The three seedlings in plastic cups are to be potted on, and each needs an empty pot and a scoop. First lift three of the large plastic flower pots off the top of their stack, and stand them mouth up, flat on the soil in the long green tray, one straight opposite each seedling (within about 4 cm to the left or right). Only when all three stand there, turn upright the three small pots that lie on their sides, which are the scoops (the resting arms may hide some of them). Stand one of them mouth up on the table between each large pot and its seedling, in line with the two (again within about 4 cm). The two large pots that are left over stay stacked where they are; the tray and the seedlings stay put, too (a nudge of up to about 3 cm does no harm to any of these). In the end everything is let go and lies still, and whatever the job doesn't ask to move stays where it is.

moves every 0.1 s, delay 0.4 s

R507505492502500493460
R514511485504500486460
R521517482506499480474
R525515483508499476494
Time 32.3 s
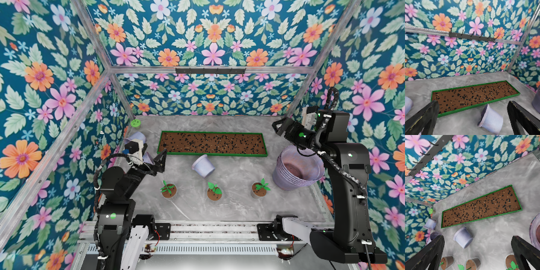C551 R581619354479555581584553486091 L457626339538506592592485463090

R526516487509498474500
R525518491508497472500
R525521493506497472500
R524521495505497472500
R522522499503497474500
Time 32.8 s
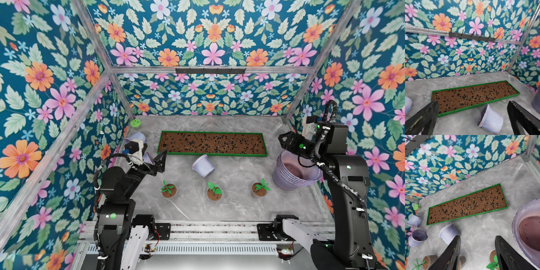C551 R586628347487558580591539486047 L457626339538506592592485463090

R521523503501497475500
R519524509499496478500
R516524512498496480500
R511514510500497486500
R508511510500497488500
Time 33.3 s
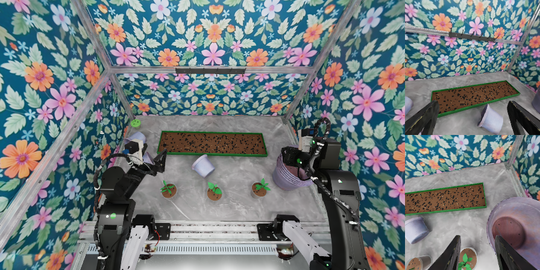C551 R593642342501561580599510491047 L457626339538506592592485463090

R506510509500497491500
R505512509499497492500
R503511508499497493500
R502507507499498495500
R501505506500498496500
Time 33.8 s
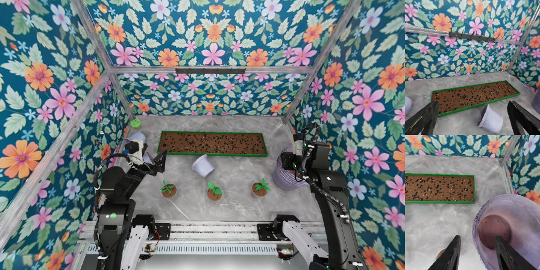C551 R597653344509565576600492495047 L457626339538506592592485463090

R501504505500498497500
R500505505500498498500
R500505505
R500506505500498498500
R500504504
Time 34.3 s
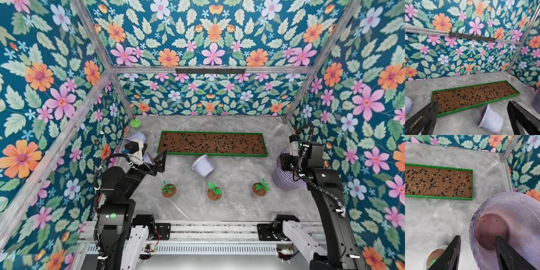C551 R598658345511568572599487497047 L457626339538506592592485463090

R500500504
R500497504
R500497504
R500497504
R500497504
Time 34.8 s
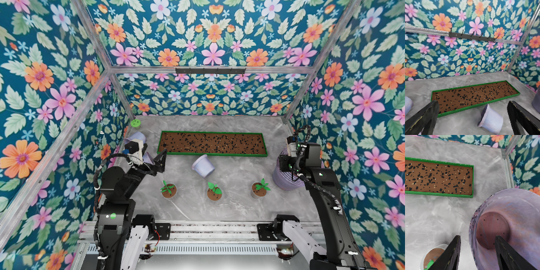C551 R598662345511570570599486498047 L457626339538506592592485463090

R500497504
R500497504
R500497503
R500498502
hold
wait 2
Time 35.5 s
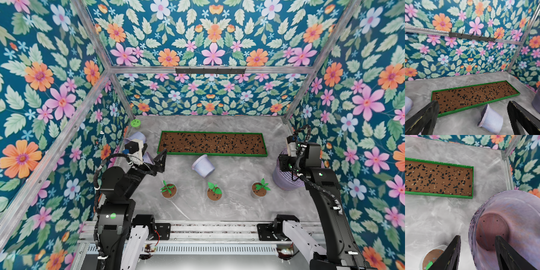C551 R598661346511569571599485499047 L457626339538506592592485463090

R501504502501502500500
R503507504501504499500
R503511504501504499500
R503509504501504500500
R503507504501504501500
R502505504502503501500
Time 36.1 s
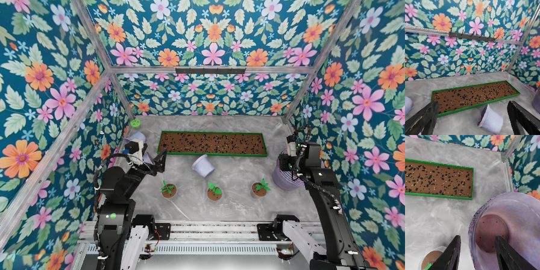C551 R598662347511569572599484499047 L457626339538506592592485463090

R502503503502503501500
R501505502501502501500
R500505502501501502500
R500504502
R499502501
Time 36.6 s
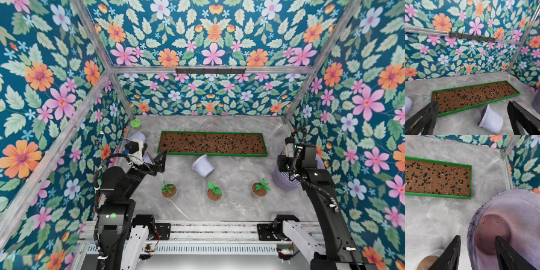C551 R599666348514569571599483497047 L457626339538506592592485463090

hold
hold
hold
hold
R500500499501500501460
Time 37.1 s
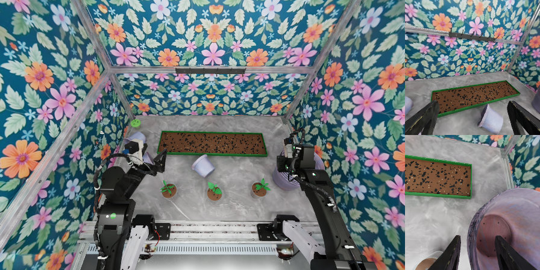C551 R599668348514569571599483497047 L457626339538506592592485463090

R500500499501500501460
R499499499501500501474
R499498500501500501494
R500498500
hold
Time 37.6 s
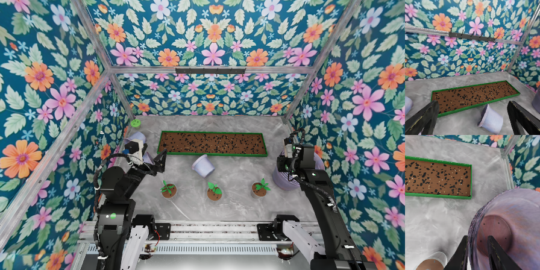C551 R599668348514569572599484497017 L457626339538506592592485463090

hold
R500488500
R499478500
R499463500
R499451500
R500441499
R500438497
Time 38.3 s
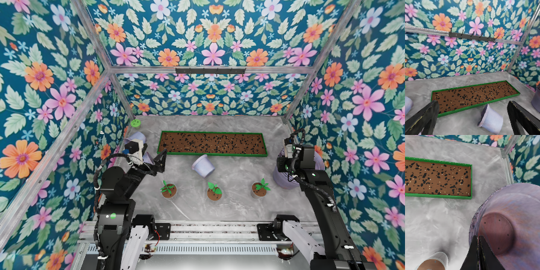C551 R599668348513569571599485496004 L457626339538506592592485463090

R501440495
R501443493497500499497
R502450491496500499497
R502456490495500498497
R502475490495500498497
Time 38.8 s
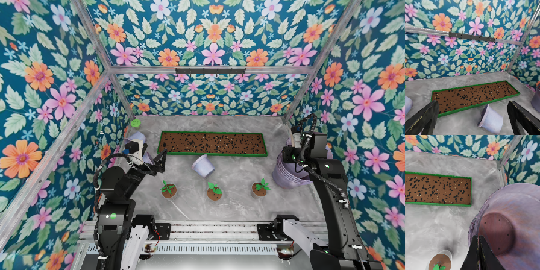C551 R598647350512566574599486497004 L457626339538506592592485463090

R502492490495500498497
R502503490495500498497
R502502493496500498497
R502499496
R502497497
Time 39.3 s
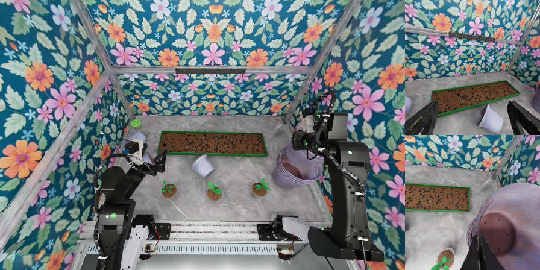C551 R598627351512566575599487496004 L457626339538506592592485463090

R502496498
R502495499
R502494499
R502495499
R502495499
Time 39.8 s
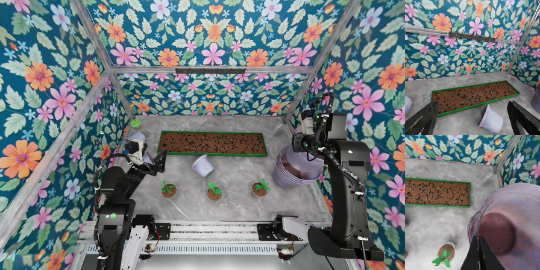C551 R598629349512569571599487497004 L457626339538506592592485463090

R502494499
R502494499
R502494499
R492490507501494498497
R481487514501489498497
R471486521500484499497
R464490523499482499497
R464493523498482500497
R464495522498483499497
R465496522498483499497
R464497522498484499497
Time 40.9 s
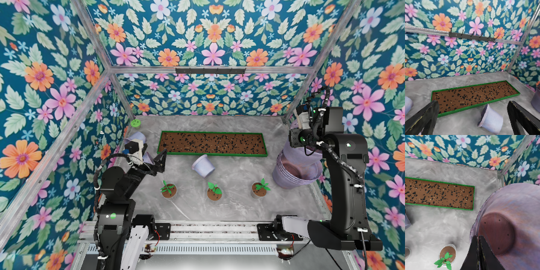C551 R593626354505569572599486506004 L457626339538506592592485463090

R464499523499484500497
R464500523499484500497
R464501522500484500497
R463501523501484500497
R461502522501484500497
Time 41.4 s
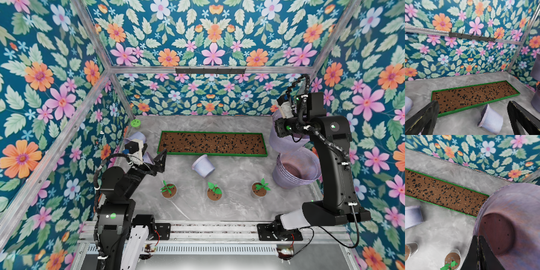C551 R579625365490571570596487526004 L457626339538506592592485463090

R461501523502484500497
R460502522503484501497
R460504521503484501497
R459505519504483501497
R458504520505483501497
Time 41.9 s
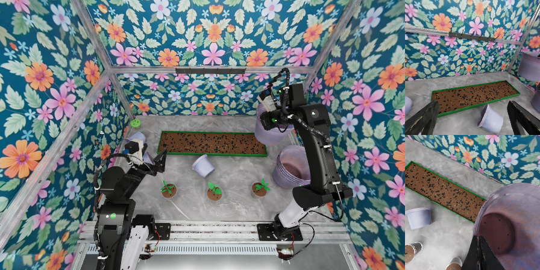C551 R565627375477572566589488543004 L457626339538506592592485463090

R457506518505482502497
R456507517505482502497
R457512513504482502497
R457514511503482501497
R457516508504482501497
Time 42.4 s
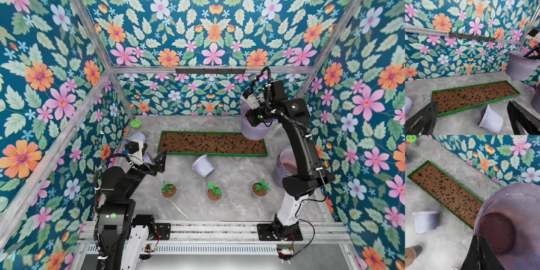C551 R551631383465572560580489559004 L457626339538506592592485463090

R456519507503481501497
R456520504504481502497
R455522503504481502497
R457525501504480502497
R457524500504480503497
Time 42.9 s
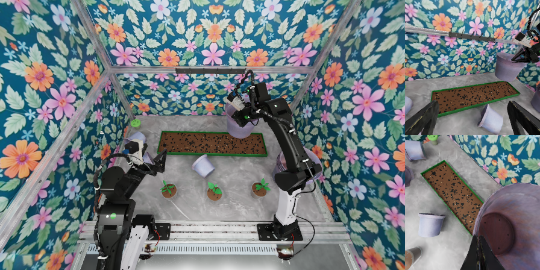C551 R537638387454571553567490573004 L457626339538506592592485463090

R459526500504480503497
R460528499504480503497
R462530496505479504497
R464528494506479504497
R473517495506483504497
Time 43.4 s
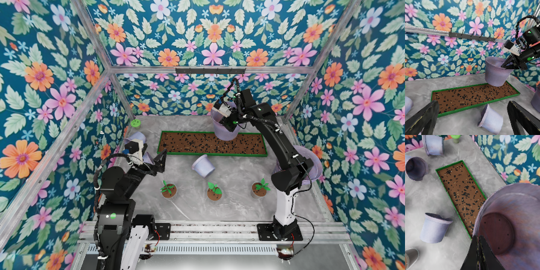C551 R523648386443570542551490586004 L457626339538506592592485463090

R480511498506487504497
R486512501505490503497
R489518500502492501497
R491515499501494500497
R493513500501495501497
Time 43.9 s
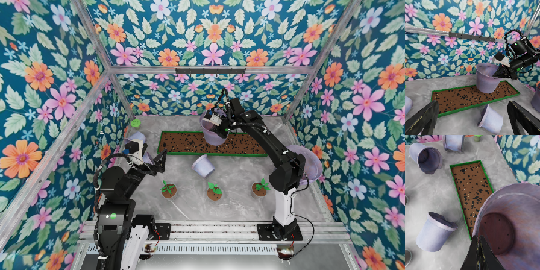C551 R513660384435569531533489594004 L457626339538506592592485463090

R494513500500496500497
R495515499499497500497
R496512500
R496514500499498500497
R497513500
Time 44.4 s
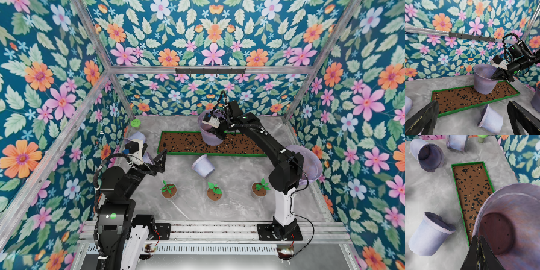C551 R512665385433569529529487595004 L457626339538506592592485463090

R497509501
R497507501
R496505501
R496504500
R496504500
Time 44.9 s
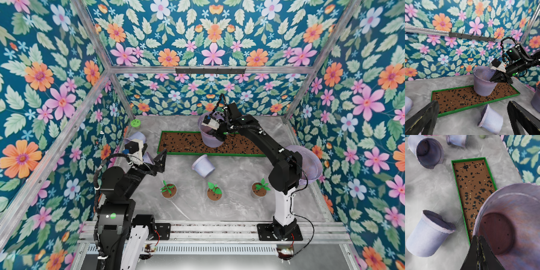C551 R512669385434570528528488595004 L457626339538506592592485463090

R496505499
R497505499
R497505500
R497505500
R497504499
R497504499
R497504499
R496504499
R497504499
R495508498499499500497
R494511497
R494518497
R494520498
R494516499500500500497
R494510500
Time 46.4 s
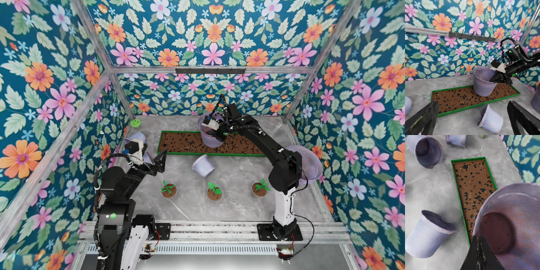C551 R511670385434570528528488595004 L457626339538506592592485463090

R494508501
R495509500
R495508500
R496506499
R498506498
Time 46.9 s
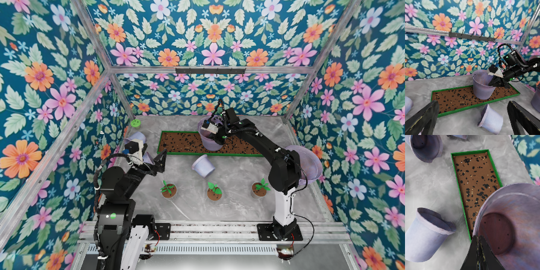C551 R511677384435571527528489595004 L457626339538506592592485463090

R500508498
R501508498
R501507497
R501506496
R501506495
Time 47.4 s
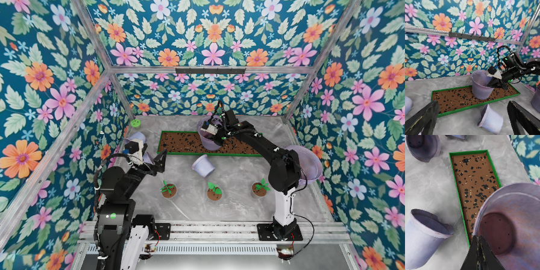C551 R510679385434570529528487595004 L457626339538506592592485463090

R501506495
R501507495
R501506495
R501506495
R501506495
R501506495
R501506495
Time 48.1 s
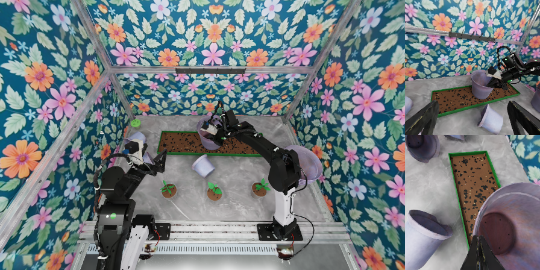C551 R510679386434569529528487595004 L457626339538506592592485463090

R501506495
R502506495
R502506495
R502504495497500499540 L503501514494499500460
R502503495497500499540 L507502527487499500460
R503489493499500500529 L510503539482497500474
R503474493502500501505 L509505544480494501495
R504459491503500502500 L506506538483493502500
R505444490505501503500 L504504531486492502500
